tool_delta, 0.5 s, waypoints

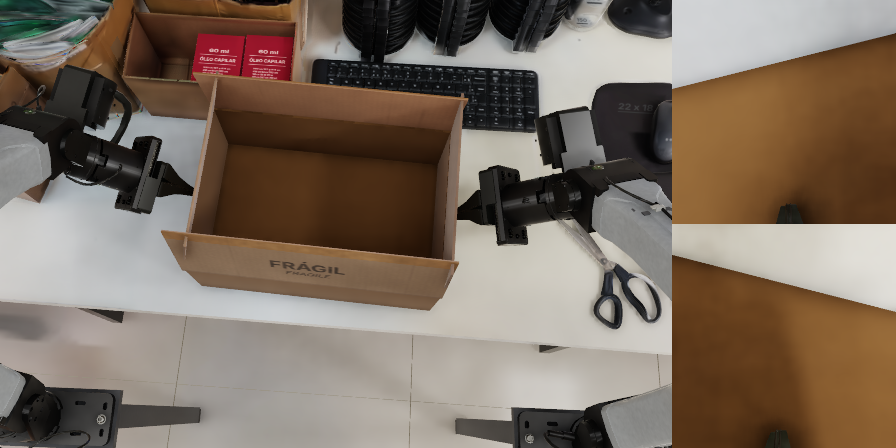R 160 822 263, -74 67 5, 8 16 -98, 0. L -208 820 299, 74 67 -7, 25 -18 95, 0. Camera 914, -1 96 29, 100 1 0

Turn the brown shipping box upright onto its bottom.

R493502476502516482500 L495505478498515519500
